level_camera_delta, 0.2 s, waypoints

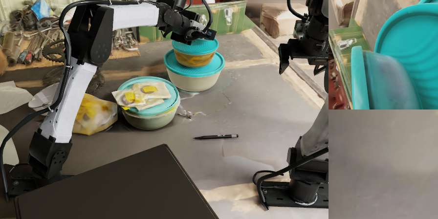R 373 445 787, 2 94 35, 100 0 -5, 91. L 103 439 1049, 52 52 68, -31 86 -41, 55. Camera 643, 0 59 81, 100 0 0

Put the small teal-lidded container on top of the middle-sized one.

R500500500500500500501 L495500494499500500507
